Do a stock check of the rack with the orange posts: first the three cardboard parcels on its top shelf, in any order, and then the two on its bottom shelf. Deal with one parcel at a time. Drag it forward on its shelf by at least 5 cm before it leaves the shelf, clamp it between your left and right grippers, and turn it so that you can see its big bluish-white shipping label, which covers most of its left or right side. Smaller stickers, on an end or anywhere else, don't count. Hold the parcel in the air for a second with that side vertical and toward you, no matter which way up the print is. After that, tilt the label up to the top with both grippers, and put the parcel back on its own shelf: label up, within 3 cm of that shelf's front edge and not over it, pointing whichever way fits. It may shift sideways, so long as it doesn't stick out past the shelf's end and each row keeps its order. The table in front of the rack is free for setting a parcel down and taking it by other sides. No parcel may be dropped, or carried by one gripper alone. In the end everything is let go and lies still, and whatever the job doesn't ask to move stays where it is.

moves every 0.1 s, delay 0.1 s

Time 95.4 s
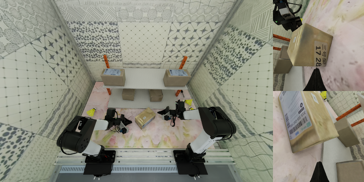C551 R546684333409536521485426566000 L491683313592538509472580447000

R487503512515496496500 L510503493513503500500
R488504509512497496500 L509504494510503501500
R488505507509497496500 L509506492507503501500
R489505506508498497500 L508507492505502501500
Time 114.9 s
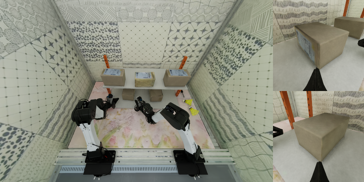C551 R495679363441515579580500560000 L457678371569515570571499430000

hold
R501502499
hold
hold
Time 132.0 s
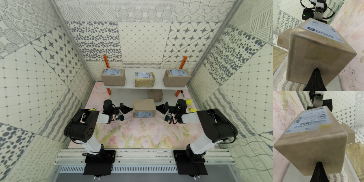C551 R536660332401508515497406534000 L493660331599506511500587450000

R493499495503495501500 L507493503
R493499495503495501500 L507493503503500500500
R492499494503495501500 L507493503503500500500
R492499494503495501500 L507493503503500500500
R493499495503495501500 L507493503503500500500
R493499494503495501500 L507493503503500500500
R493499494503495501500 L507493503503500500500
R492498494503494501500 L507492502503501499500
R491497494503494501500 L508492500502502499500
R487497494499494501500 L507495498497503499500
R484498493495494502500 L506497496491504499500
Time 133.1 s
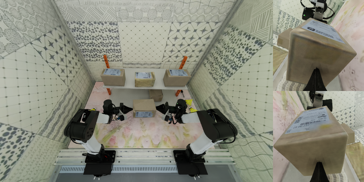C551 R536659332401508515498406534000 L493660331599506511500587450000

R481501492487495503500 L503500494483503498500
R479505491481496503500 L500503493477502498500
R477506491477496504500 L497501494474501498500
R476506491476497504500 L496501493473501497500
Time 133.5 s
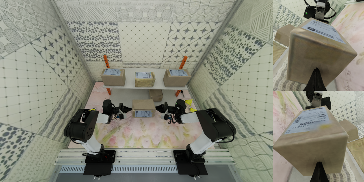C551 R534660332402508516500412547000 L492660331599506512502579439000

R474503493476497505500 L495500493472500497500
R473500494477498505500 L494500494472500497500
R470496498478499506500 L493497497473500497500
R468492501480499507500 L492493500474499497500
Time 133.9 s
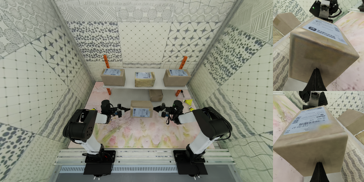C551 R530663332402510517505428569000 L488662332599508515508560420000

R466491502480500508500 L491492501474499496500
R465490504481501508500 L490492501475499496500
R463489505482502508500 L488495502475497496500
R461488506482502509500 L487497502474496496500
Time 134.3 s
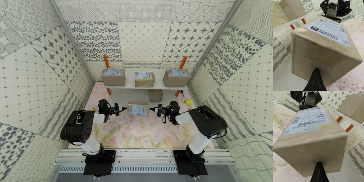C551 R524665333403511521512450585000 L481663336597510522517537409000

R460490508482504509500 L486499504474495496500
R459491510481505508500 L486500506474494496500
R457489513483506509500 L485503507473493495500
R456487516484506510500 L484505507473493494500
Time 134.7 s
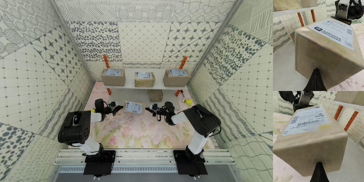C551 R515668335404513525521474594000 L473664340594513531529514405000

R453486521485508511500 L482505510473492493500
R450485524485510511500 L480505513473491493500
R449483528488511511500 L480506518476490493500
R450482530490511511500 L481508520478490493500
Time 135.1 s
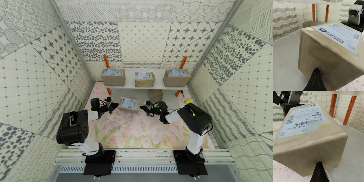C551 R503670342408517535535499594000 L461666349587519545547492412000

R459481524494508511500 L491507513483494493500
R460481525497507510500 L494507515485494492500
R459482527498507510500 L493506519487492492500
R457481525500505510500 L493504522489492492500
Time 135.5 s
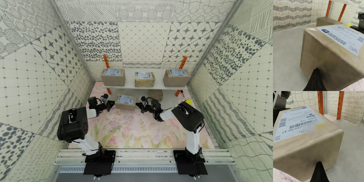C551 R497672351413519545548510587000 L454669356581523553558479421000

R456485524501504509500 L497506526491492493500
R456489523502503508500 L501508528493492493500
R460489514503499508500 L506506522496495494500
R464490504505496508500 L511509511497497494500
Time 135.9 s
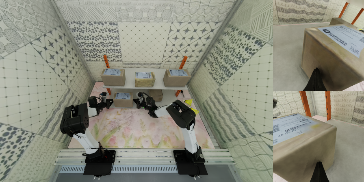C551 R491674364420520556559516579000 L449674364573526563568468434000

R467491495506494508500 L515510504498498494500
R470494492506493507500 L514510500500499494500
R471497489506492506500 L514513497499499494500
R479496488506492505500 L507510498499499496500
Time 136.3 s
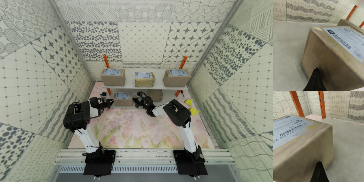C551 R490678368423521560563517575000 L448678367569525568572464440000

R486498490505492504500 L501508500499499497500
R490501490504493503500 L498508500498499498500
R494502491504493502500 L494507501498498499500
R497502492504494502500 L491505502499498500500
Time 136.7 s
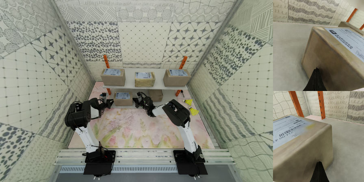C551 R490679368423520561564517575000 L447679368568522570572464441000

R499503493504495501500 L488504504499497501500
R501503495503496501500 L486503505499497501500
R502502497503496501500 L486502505500497501500
R503499499504497501500 L486502505500497501500
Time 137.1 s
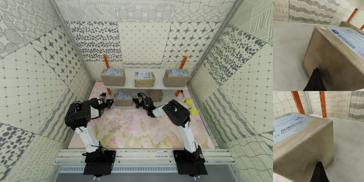C551 R490680367422520559562518576000 L447679368568523570572463442000

R505499501505498501500 L485502504501497502500
R507499501505499501500 L485502504501497502500
R507497502505500501500 L485501504501498502500
R506495504506500501500 L488502504501498502500
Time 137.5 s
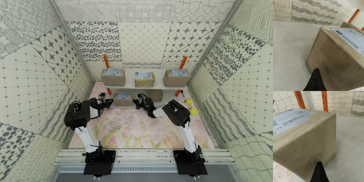C551 R491682365421522557561519577000 L444679369567523571573463443000

R504492505506500502500 L490502504
R503490506507500502500 L492503503
R503490505507500502500 L493502503
R503490505507500502500 L493502503
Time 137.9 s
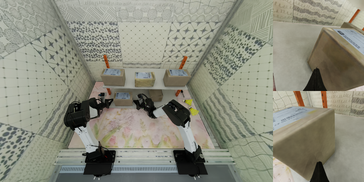C551 R492683365421522557561519577000 L443679369567523571573463443000

R502492505506500502500 L492501503
R501495503504499501500 L493501502
L495501501
R499502500 L498501501
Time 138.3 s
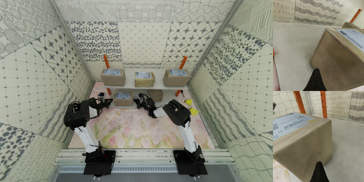C551 R492680366421517558561516578000 L442679370566523572574464443000

R499504500
R500504500
R500504500
R500504500
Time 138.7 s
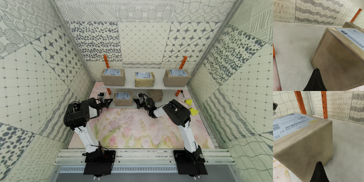C551 R492680366420517558560515579000 L442680370566523572574465443000

R500502501
hold
hold
hold
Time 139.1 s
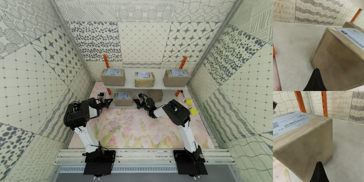C551 R492680366420518558560515578000 L442680370566523572574465443000

hold
R501499494 L500499492500498500500
R503498488500501499500 L499498484500495499500
R508497476500502499500 L502497470501493500500
R513492467502503499500 L503490462503492500500
R512480466505503500500 L503480465507492502500
R516467471508503502500 L511477471509494503500
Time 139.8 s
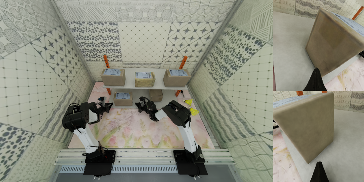C551 R497687358422525557561517577000 L443683359562526574577462449000

R523463476509504503500 L521479475509496504500
R529468479509504503500 L526482477508497504500
R532473485508504502500 L534483483508499504500
R534476491508503502500 L536484490508499505500
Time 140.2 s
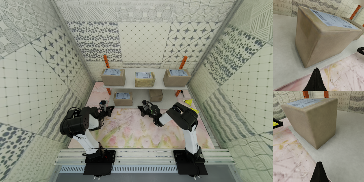C551 R504683347422524558562514577000 L451680349560525576579467449000

R538477495507503502500 L539486494508498504500
R527477497507502503500 L526487497507497503500
R525478496507500503500 L524488500507496502500
R525479496507499502500 L527488502507495502500
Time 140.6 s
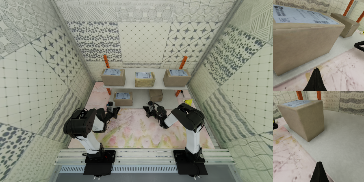C551 R515682347426524562566512574000 L463679347562525575579473444000

R531481495506499502500 L536489501506497502500
R525481497506500502500 L528492500504497501500
R523481497506499502500 L523494503504495500500
R524482497506498502500 L527494506504494500500
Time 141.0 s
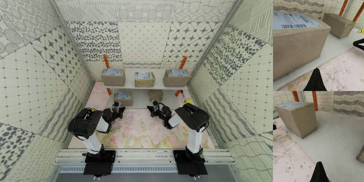C551 R525681347427523564568511573000 L475678346562524574578478442000

R530483497506498501500 L536493507505495500500
R524484498506498501500 L528491507505496500500
R522485497506498501500 L524491509505495500500
R522485497506497501500 L526492510505495500500
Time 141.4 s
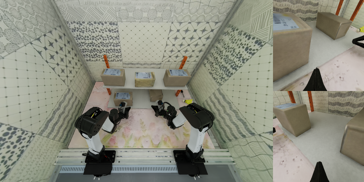C551 R534680349428522566569510572000 L487678346562524574578482440000

R528486497505497501500 L535494510504496500500
R523486498505498501500 L528495506503497500500
R521486498505498500500 L526497507503496500500
R522488499505497500500 L527500508502495501500
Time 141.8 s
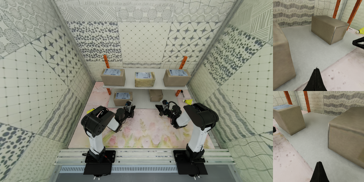C551 R544680350429521567569510571000 L498677349562521575578486439000

R527489500505497500500 L535501510502496502500
R522491499504498500500 L528500506502497501500
R519492500504498500500 L526501509502496501500
R520493503504497499500 L527504511502496503500
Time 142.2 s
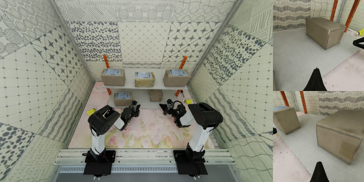C551 R553679352429519568570508571000 L510677351561519576579489440000

R525494506504498499500 L534503514503497503500
R521495506503499499500 L528501508503498503500
R515499507 L521503510503498503500
R510504507500497499500 L516505512503498504500
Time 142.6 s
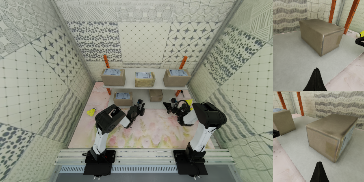C551 R561676355430516570571504570000 L520677355561518577579492440000

R510505510 L517505514504498504500
R511506508499499500500 L517503511504499503500
R509505506 L514503507503499503500
R506504503499499500500 L511502505502499502500
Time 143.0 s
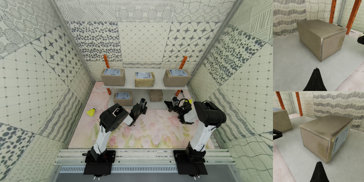C551 R565677359430515570571502571000 L525678360560517578580496440000

R504504503 L508501505502499502500
R502504504 L507501505
R502504505499500500500 L507502505502500502500
R503504505 L506502505
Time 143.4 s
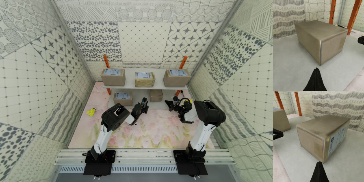C551 R567677361430514570570501571000 L528678362559517579580498440000

R503504505 L506503505502500502500
R502503504 L504502503
R501502501 L503501502
R500503499
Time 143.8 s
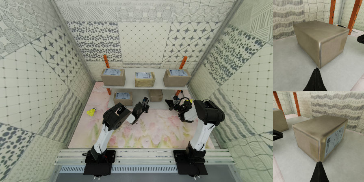C551 R568677363430514570571501571000 L529679364559516579580500440000

R500504498
R499503498
R499503498
R499503498
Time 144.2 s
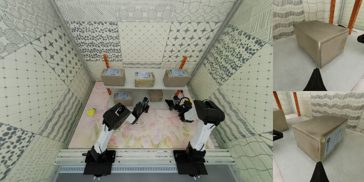C551 R568678363430514570571501571000 L529679364559517579580501440000

R500502499
hold
hold
hold
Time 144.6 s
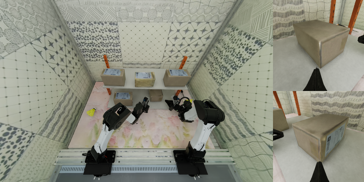C551 R568678362430515569571503571000 L529679364559517579580501440000

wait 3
R499500506 L500500506
R498501513 L500500512
R496502527 L501502525
R494505537499502500500 L501505535
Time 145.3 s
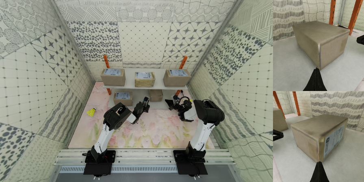C551 R568678366430514570571501571000 L531678366559515579580501440000

R495506529498502500500 L498507528
R493508524497502501500 L498510524497502502500
R493509523496502501500 L501511519496503503500
R492506521498502501500 L508509516497503502500
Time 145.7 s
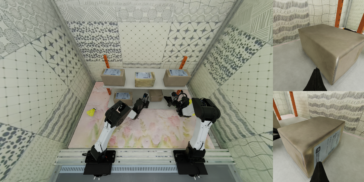C551 R567679374429514569570500571000 L530679376557513581582501442000

R489503515 L512508509497501502500
R484503505 L516509501497501502500
R480504501 L517509499497501502500
R480500495499499501500 L518503491498503500500
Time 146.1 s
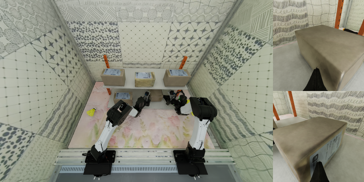C551 R564679378430514570570500571000 L534679380558514581581501442000

R480497489499496502500 L516496484499506499500
R481497475500492502500 L519496468499512499500
R482497463500489502500 L523496454500517499500
R482495452500487502500 L522495442500522499500
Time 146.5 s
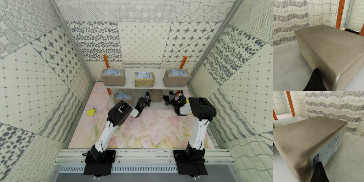C551 R564680376431515571572500569000 L534680379556514582582502443000

R483491447501485502500 L522490436500525499500
R483487456503485502500 L522482446502524497500
R483484456505484501500 L520477446503524496500
R484484454506484501500 L518475445504526495500
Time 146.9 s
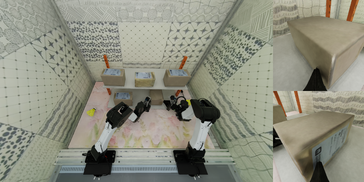C551 R563682363428518567569505573000 L534685366564519574575502434000

R484483457506485501500 L518474448504524495500
R486483460507486501500 L517473451504522494500
R487483462508487501500 L515472454505519494500
R491484471507490501500 L508473465505514494500
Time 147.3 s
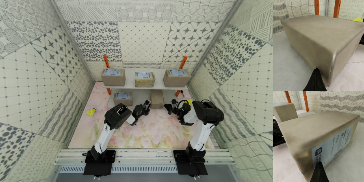C551 R563682352424518562564506577000 L534685356573520565567501426000

R495485482506494500500 L501473478505509495500
R504484497507496500500 L496472493504506495500
R512483506508498499500 L491472502504505495500
R511486518505499500500 L489476513503504496500
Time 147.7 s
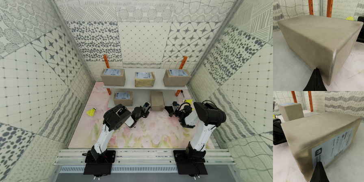C551 R563681347421517559561506579000 L533684350576520561563501422000

R508490527503500500500 L488483520502503497500
R502494522 L491487518501502498500
R500498518 L497488517501503499500
R498503514496499501500 L501492513500503500500
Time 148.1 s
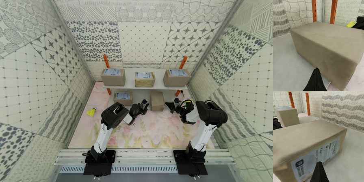C551 R567677355422513561561500579000 L530681357577516562563501422000

R497503515497499501500 L502494513499503500500
R497502513 L501497511499503500500
R497503510 L498502510498502501500
R496502508 L497505508497502501500
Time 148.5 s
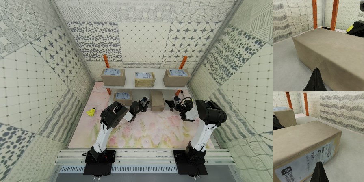C551 R568677360422514561561500579000 L531677361578513561562501421000

R496502508 L498506507497502502500
R496502508 L499505506497502502500
R496502509 L499504507498502501500
R495502508 L498505506498502501500
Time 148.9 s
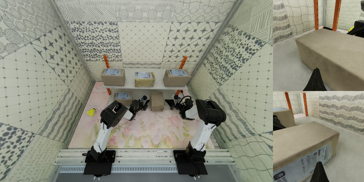C551 R568676362422514560561500579000 L531677364578514561562501421000

R495503505 L498506504498502501500
R496503503 L498506501497502501500
R496504502 L498505500498502501500
R496503502 L498504500
